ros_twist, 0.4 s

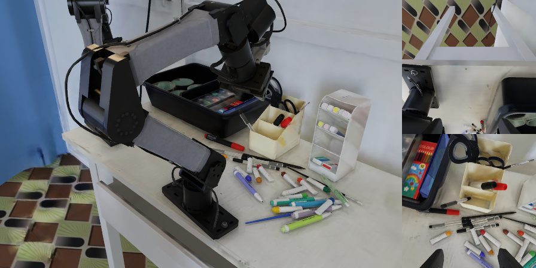R 198 -184 216, 58 22 -78, 34 -94 -1, 56. L 120 392 148, 2 -31 -95, 99 10 -1, 58. Camera -363 -685 530, 55 67 -50, 77 -63 0

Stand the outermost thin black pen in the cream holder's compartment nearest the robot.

finished: true
